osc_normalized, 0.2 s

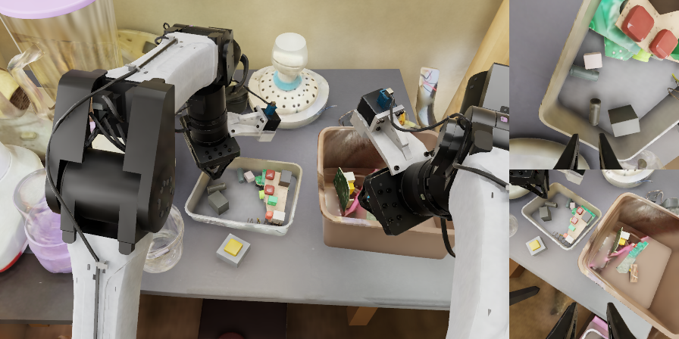R 271 -180 192, 49 26 -83, 45 -89 -1, 29. L 425 37 58, 1 0 -100, -93 -37 -1, 20. Camera -57 -20 665, 62 -2 -78, -3 -100 0

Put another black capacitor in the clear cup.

[0.000, 0.000, 0.000, 0.000, 0.000, 0.000, 0.38, 0.006, -0.005, -0.036, 0.007, 0.019, -0.010, 0.59]
